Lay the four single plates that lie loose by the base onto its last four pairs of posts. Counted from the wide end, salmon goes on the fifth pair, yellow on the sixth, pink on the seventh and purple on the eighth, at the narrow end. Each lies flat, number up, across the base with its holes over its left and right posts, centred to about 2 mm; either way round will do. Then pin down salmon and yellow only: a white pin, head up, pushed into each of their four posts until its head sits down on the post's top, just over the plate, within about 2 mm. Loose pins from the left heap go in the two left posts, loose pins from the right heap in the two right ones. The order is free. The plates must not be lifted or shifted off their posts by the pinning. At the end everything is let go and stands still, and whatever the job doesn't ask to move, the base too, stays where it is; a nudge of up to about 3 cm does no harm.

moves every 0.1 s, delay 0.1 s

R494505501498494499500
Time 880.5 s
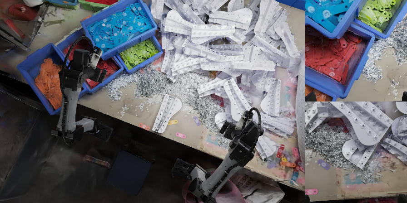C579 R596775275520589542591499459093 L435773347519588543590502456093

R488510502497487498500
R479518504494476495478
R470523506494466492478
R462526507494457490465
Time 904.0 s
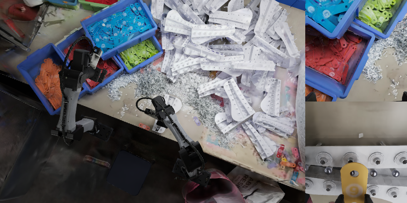C579 R518836289504600496537502593023 L435773347519588543590502456093

R500502499
R500502499
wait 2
R500502499
R499503499
R499504498
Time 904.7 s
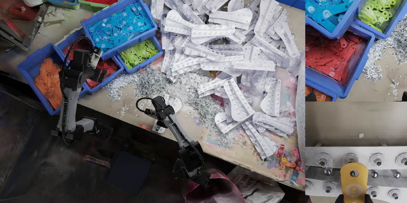C579 R518837289504600497537502593023 L435773347519588543590502456093

R498505498
R499505498
R499505499
R499505499
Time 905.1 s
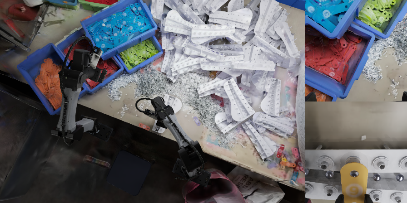C579 R518838289504600497536502593023 L435773347519588543590502456093

R499505499
R500504499
R500502500
hold
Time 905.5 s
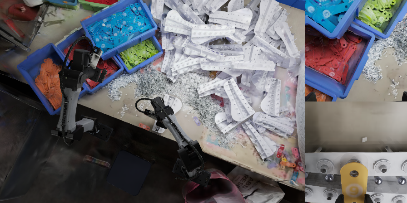C579 R517838289504600497536502593023 L435773347519588543590502456093

hold
R501502499499499500490
R501504499
R501505499
R501505499498500499490
R500504498
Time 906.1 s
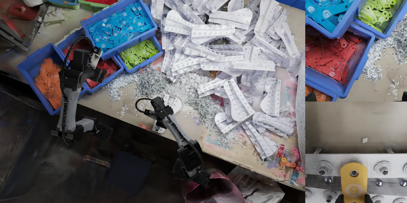C579 R517839288504600496536502593023 L435773347519588543590502456093

R500503499
R499501499499499500490
R499501498
R499502498
R499502498
R499504498
R499505497498498499490
R499506497497498499490
R499508497497498499490
R500500500500500500490
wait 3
R500499500500500500514
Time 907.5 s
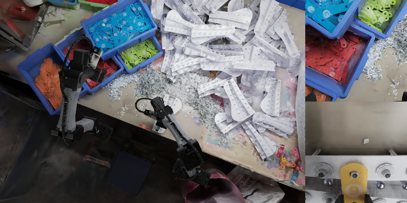C579 R518840288505600495536503593023 L435773347519588543590502456093

R500498500500500500508
R499487501501500501505
R499476502502500501500
R503466499503499502500
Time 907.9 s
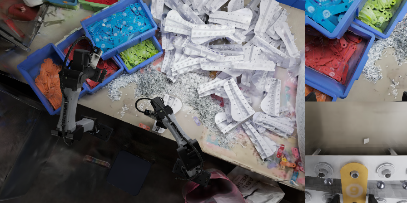C579 R518839288505600494536503593031 L435773347519588543590502456093

R507457497504499503500
R522463486505499504506
R533472478504499504506
R549489466502499503506
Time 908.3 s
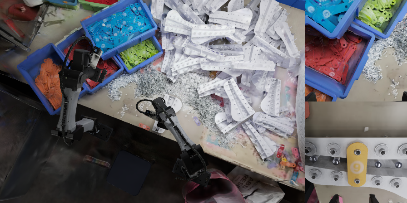C579 R522831285503600499536500593036 L435773347519588543590502456093

R554502460
R550508463502497503500
R542507471505496504500
R526510484506495504500
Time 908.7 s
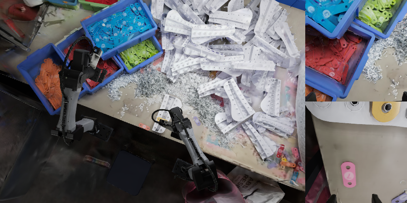C579 R540834270503600496539502592038 L435773347519588543590502456093

R513513493506495503500
R502515500504496503500
R497514503503497503500
R495509505503498503500
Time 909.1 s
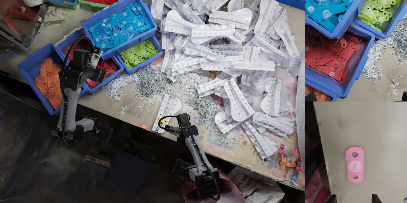C579 R544839267503600498536501593038 L435773347519588543590502456093

R495508504502498502500
R496505502
R496502501
R497500501
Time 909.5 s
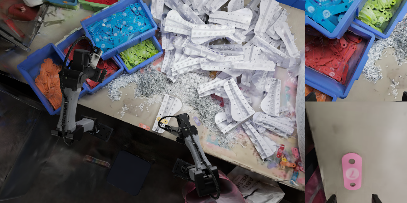C579 R544841268502600499536500593038 L435773347519588543590502456093

R498500500
R498500500
R498500499
R498500499
R498500499
R498500499
R498500499
R498500499
R498500499
R498499499
R498499499
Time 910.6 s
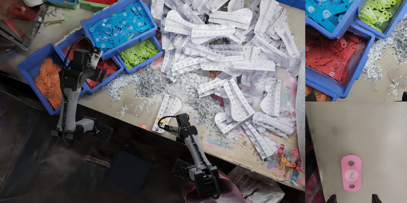C579 R543841268502600500535500594038 L435773347519588543590502456093

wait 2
R499502501
R498504502
R498506503501500501500
R498508502
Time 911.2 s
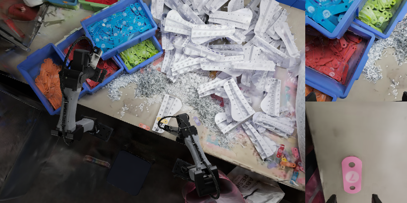C579 R543842268501600500535500594038 L435773347519588543590502456093

R498509502
R498508502
R497508502
R497508501501499501500
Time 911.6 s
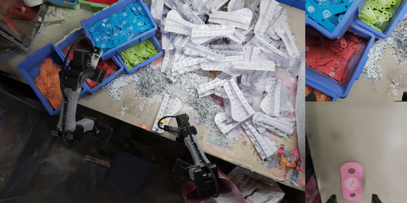C579 R543844268501600500534500594038 L435773347519588543590502456093

R498507501
R499507501
R499506501
R499506500
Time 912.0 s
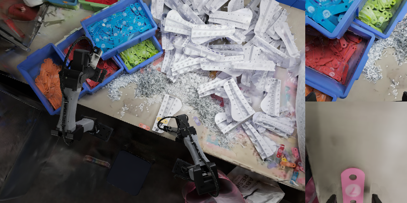C579 R543847268500600500534499594038 L435773347519588543590502456093

R499506501
R500506500499500500500
R500506499
R500506497498500499500
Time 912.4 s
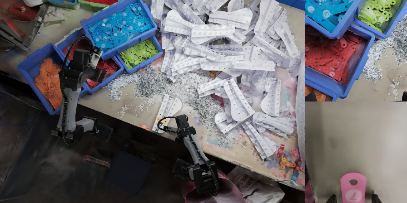C579 R543848268501600500534500594038 L435773347519588543590502456093

R501506496
R500500500500500500500
hold
R500499500
R500498500
R500497500
R500496500
R501495500
R501494500
R501494500
R501494500500500500475
R500494502501500500475
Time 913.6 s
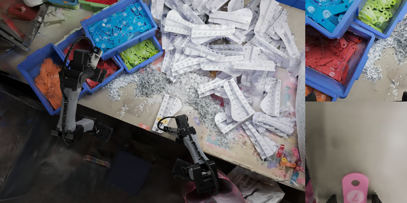C579 R543848267501600499533501594027 L435773347519588543590502456093

R500494502501500500487
R500495503501500500491
R500495504501500500491
R500495504502501500491
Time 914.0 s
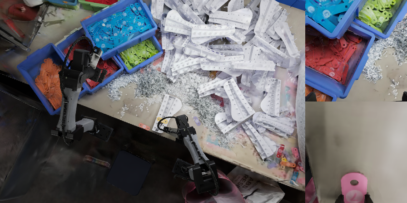C579 R543848267501600498533501594023 L435773347519588543590502456093

R499485507503501501490
R498475509504501501490
R499463504502501500490
R499457498498502499490
R489455501496502499490
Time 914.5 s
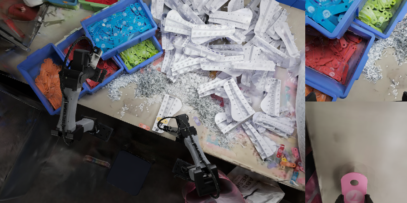C579 R542840269500600501533499594023 L435773347519588543590502456093

R479455506496503498490
R461466518496504498490
R449480525495505497490
R445495528495506497490
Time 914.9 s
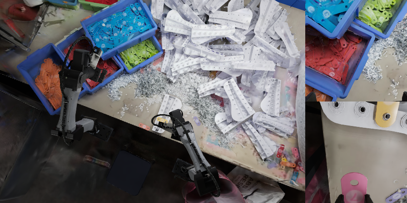C579 R530828275501600500531500595023 L435773347519588543590502456093

R446501530498508498490
R461507523500508499490
R474511516500507499490
R487514508500506499490
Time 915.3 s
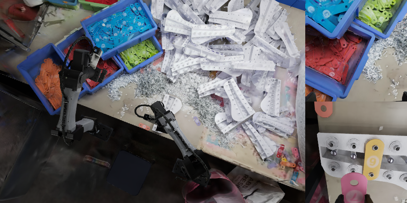C579 R516831282503600497533502594023 L435773347519588543590502456093

R491515507501505499490
R493511507502503500490
R495510506
R497509504
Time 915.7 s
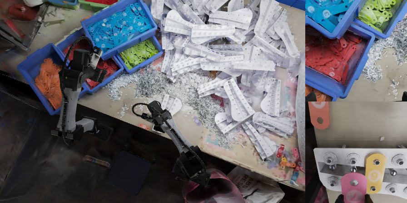C579 R513833284502600497535502593023 L435773347519588543590502456093

R499508502
R499507501
R500506501
R500506501
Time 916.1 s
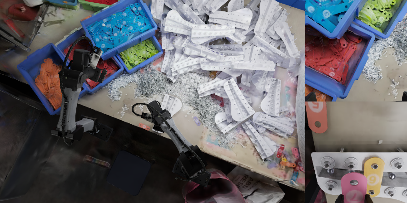C579 R513834284502600498536502593023 L435773347519588543590502456093

R500506501
R500506501
R500506501
R501505500
R501503500
hold
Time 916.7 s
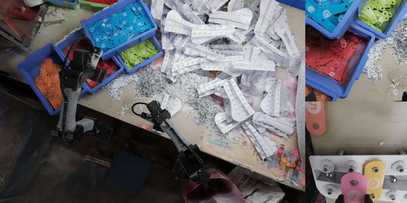C579 R513835284503600497537502593023 L435773347519588543590502456093

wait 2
R501501500
R501502500
R500503500
R499503500
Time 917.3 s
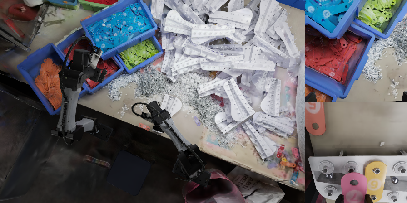C579 R513836284503600497537502593023 L435773347519588543590502456093

R499503499
R500504499
R500504499
R500504500
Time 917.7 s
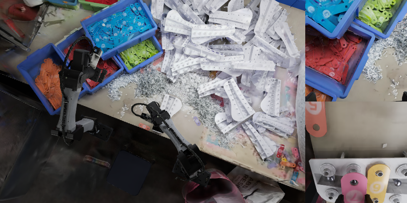C579 R513837283503600497537502593023 L435773347519588543590502456093

R500504501
R500504501
R501503501
R501502502
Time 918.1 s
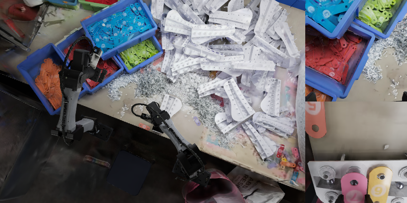C579 R513838283503600497537502593023 L435773347519588543590502456093

hold
hold
R501502501499499499490
R501503500
R501503500
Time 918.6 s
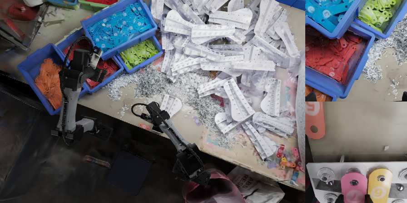C579 R513839283503600496537502593023 L435773347519588543590502456093

R501502500499500499490
R501502500
R501503500
R501502500499499499490
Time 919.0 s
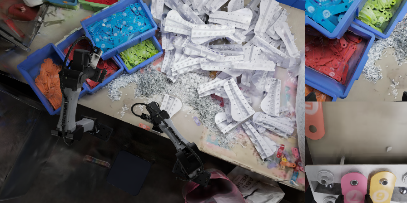C579 R513840283504600495537503593023 L435773347519588543590502456093

R500501500
R500501499
R500501499
R499501499
R499502499
R500503498498499499490
R500505498
R500506498497499499490
R500500500500500500490
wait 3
R500499500500500500514
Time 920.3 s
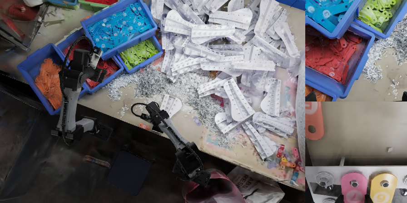C579 R513840283504600495537503593023 L435773347519588543590502456093

R500498500500500500508
R499487501501500501505 L503507500498504501500
R499477504503500501500 L507514499497507503500
R505466504503507502500 L518532503496515505471
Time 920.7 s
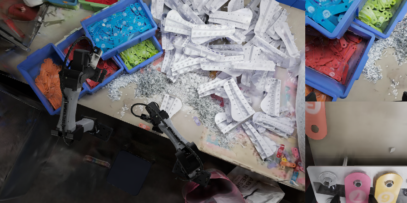C579 R513840282505600494536504593031 L435774347519589542589502454093

R510456505504514502500 L529547507495520506471
R532460507505521503505 L537561508495525507460
R552469508504527503505 L541568509495527507465
R574485507503531502506 L542571508496527507467
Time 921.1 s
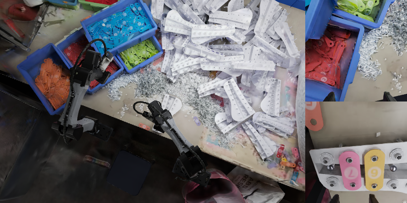C579 R519831285502600498551501586035 L444793345520594527576502435036

R584499502501531501500 L543572508496527507484
R585503502501528501500 L543572508497525506494
R582500508504525501500 L542573507497524506500
R575499513507520501500 L537570505498521505500
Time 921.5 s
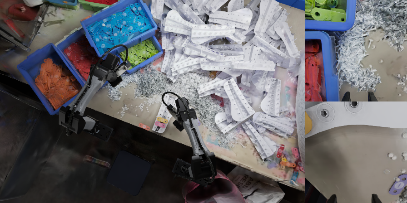C579 R549833284502600494579502561038 L457818345518598512556500417020

R570501514508515501500 L532566504498518505500
R547507511507508500500 L522551505500513503500
R528512510505503500500 L515538505501509502500
R508516507 L508527504501505501500
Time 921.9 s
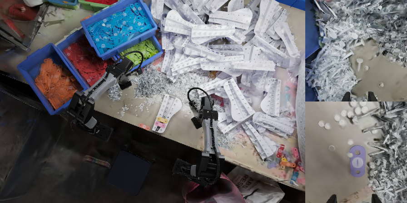C579 R567835287501600499589500546038 L465836344515599505543499410020

R500517506501498501500 L505522502501503501500
R498513505 L503519499
R499509505 L501517497
R499504504 L500512497
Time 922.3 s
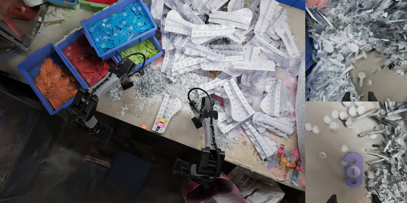C579 R567841287501600498588500547038 L467840345515599507541500409020

R499501503 L499509497
R499500503 L498508496498501502500
R499500502 L497508495497501503500
L497507495497501503500
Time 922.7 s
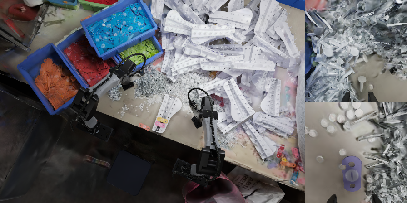C579 R568841288501600499588499547038 L467841346515599507541500409020

L497505496498501502500
L498503496
L498503496
L498503496
L498503496
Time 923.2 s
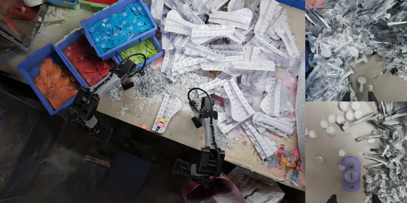C579 R568841288501600500588499547038 L467842346515599507541500409020

L498503496
L498503496
L498503496
L498503496
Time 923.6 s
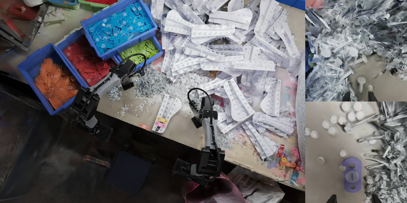C579 R567841288500600500588500548038 L467842345515599507540500409020

L497503497
L498502497
L498501498
hold
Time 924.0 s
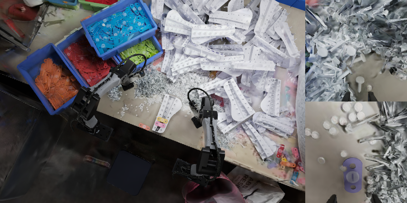C579 R567841288500600500588500548038 L467843345514599506540500408020

hold
L497502501
L496505502
L494507503
L495508502
L496507503502500499500
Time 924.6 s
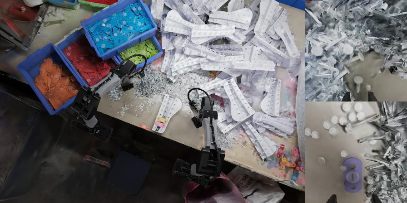C579 R567841288500600500588500548038 L466845344513599504539499408020

L497505505
L499505505502500499500
L501503506503501498500
L502504504502501499500
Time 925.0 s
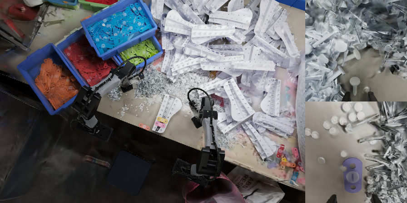C579 R567841288500600500588500548038 L465847343513599504537499407020

L501505503
L501505504
L501505504
L501506504
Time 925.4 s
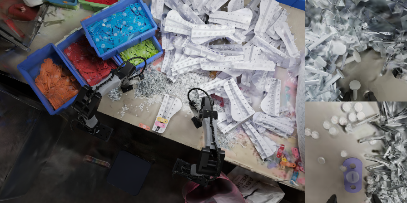C579 R567841288500600500588500548038 L465848343512599504537499407020

L500506503
L500500500500500500500
hold
L500499500
hold
L500499500500500500480
L500499500500500500480
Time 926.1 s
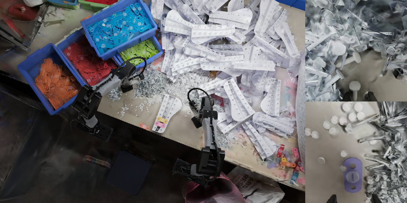C579 R567841288500600500588500548038 L465848343512599504537499407006

L500499500500500500495
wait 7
R502502500
R503504499500501500500
R505506499500502499500
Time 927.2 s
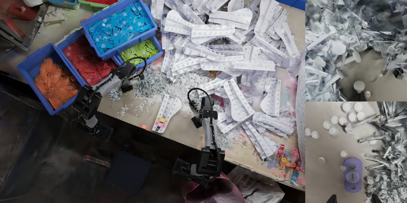C579 R567841288500600500588500548038 L465848342512599504537499407001

R505506499
R505507499
R505508499
R505508498
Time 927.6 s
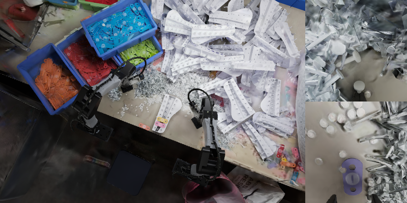C579 R568843287500600500588500547038 L465848342512599504537499407001

R503509498
R501508499
R500508499
R500507500
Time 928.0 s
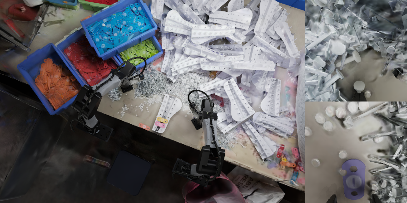C579 R568846286500600499588500547038 L465848342512599504537499407001

R501507500
R502506501
R502506501
R502506500500500500500
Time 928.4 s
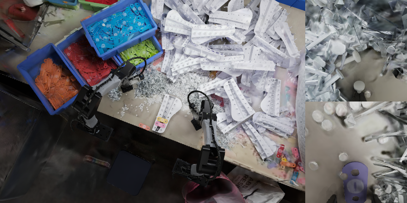C579 R568848286500600500588500547038 L465848342512599504537499407001

R501506499
R501506498499500500500
R500506497498500500500
R500500500500500500500
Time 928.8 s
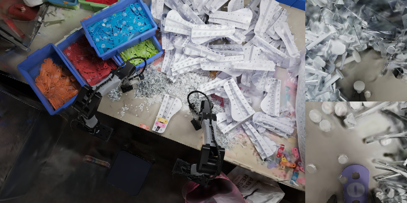C579 R568848285500600499588500547038 L464848342512599504537499407001

hold
R500499500
R500498500
R500497500
R500496500
R499495500
R499494500
R500494499
R500495499500500500476 L501489503501500499500
R500495499500500500476 L502478504502500498500
R500495500500500500486 L501467499502500498500
R500495500500500500491 L498461493
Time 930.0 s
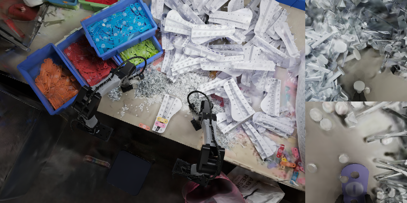C579 R568848285500600499588501547023 L465844343513599505536500407001

R500495500500500500491 L494472480
R500494501500500500491 L492486471500500500500
R500484503502500500490 L493507468498499501500
R501473505503500499490 L492523470496498503500
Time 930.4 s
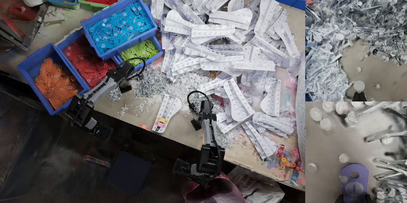C579 R568848285500600499588501547023 L464836337515599507534502406001

R499461500501495500490 L496527482496497503500
R497451497500489500490 L500525493498497501500
R485448495499482500490 L503520500500496500500
R474451492499478500490 L502519500500497501500
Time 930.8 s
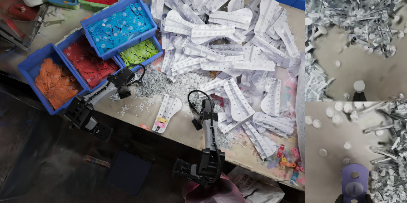C579 R567838285500600499585501552023 L463841332513599504534499406001

R454463488498474500490 L501514499499497501500
R442472485498473500490 L500511499
R434480483498474499490 L498510499
R432484485499476499490 L498509499
